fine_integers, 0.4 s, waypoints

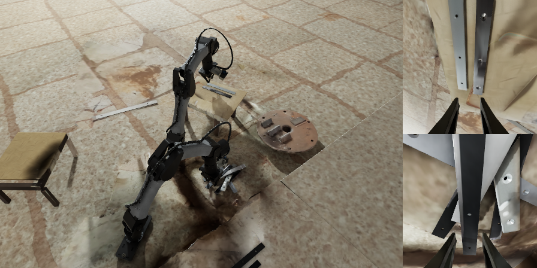R 233 117 27, 10 -8 -99, 90 -41 13, 41. L 63 626 250, 7 20 -98, -24 -95 -21, 33. Camera 408 -583 1112, -21 66 -72, 95 31 0
23339,11748,2739,25317,16335,626,4058,6336,62576,25041,-29085,3633,-662,3262

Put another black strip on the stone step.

23536,11753,2737,25309,16324,676,4148,5737,61946,27154,-28606,3510,-172,3245
